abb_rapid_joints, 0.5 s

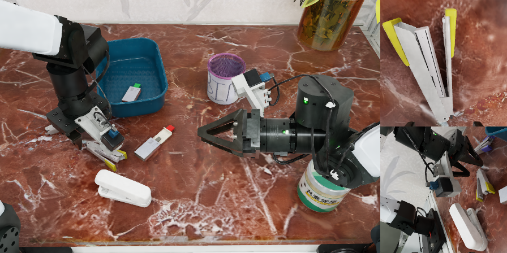R joints 38 82 13 55 -42 53, 182 -19 144, 16 97 -16, 44 -22 -87, 38. L joints -18 97 57 -51 -1 112, 259 224 36, -3 2 -100, -76 65 3, 46. Camera -164 24 571, 65 -2 -76, -1 -100 2
T_ROB_R: MoveAbsJ [38.3,81.7,13.1,55.3,-41.6,53.4], vmax, fine, tool0;
T_ROB_R: g_MoveTo 38.1;
T_ROB_L: MoveAbsJ [-18.0,97.1,56.8,-51.2,-0.7,112.5], vmax, fine, tool0;
T_ROB_L: g_MoveTo 45.6;

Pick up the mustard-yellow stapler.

T_ROB_R: MoveAbsJ [38.3,82.2,13.1,55.4,-41.5,53.5], vmax, fine, tool0;
T_ROB_R: g_MoveTo 37.5;
T_ROB_L: MoveAbsJ [-17.3,99.3,53.9,-45.6,-0.3,112.8], vmax, fine, tool0;
T_ROB_L: g_MoveTo 44.8;
